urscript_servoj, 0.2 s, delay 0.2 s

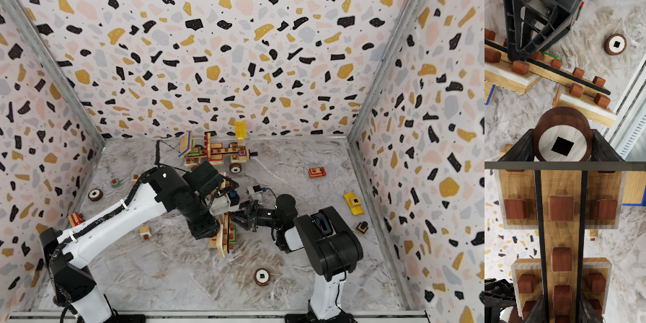R joints 19 106 31 71 -62 88, 298 -46 139, 15 99 -2, -1 -2 -100, 31. L joints -51 102 103 -79 6 16, 221 6 208, 7 -23 -97, -92 -39 3, 51. Camera -118 -107 907, 63 2 -77, 0 -100 -3
servoj([0.3249, 1.8519, 0.5424, 1.2441, -1.0873, 1.5290]) # right
rq_move(171) # right
servoj([-0.8822, 1.7755, 1.8011, -1.3709, 0.1064, 0.2753]) # left
rq_move(117) # left

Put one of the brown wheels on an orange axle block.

servoj([0.3240, 1.8401, 0.5474, 1.2880, -1.0888, 1.5699]) # right
rq_move(255) # right
servoj([-0.8797, 1.7713, 1.7422, -1.3667, 0.0992, 0.2798]) # left
rq_move(227) # left
